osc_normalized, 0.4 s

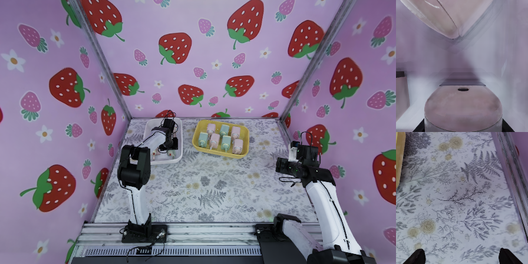R 254 -363 190, 59 -15 -80, -24 -97 1, 69. L 446 229 67, 32 1 -95, 7 -100 1, 55. Camera -115 57 889, 64 0 -77, 0 -100 -1

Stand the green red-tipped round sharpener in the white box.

[0.000, 0.000, 0.000, 0.000, 0.000, 0.000, -0.56, -0.007, -0.002, 0.018, -0.003, -0.007, -0.013, -0.69]
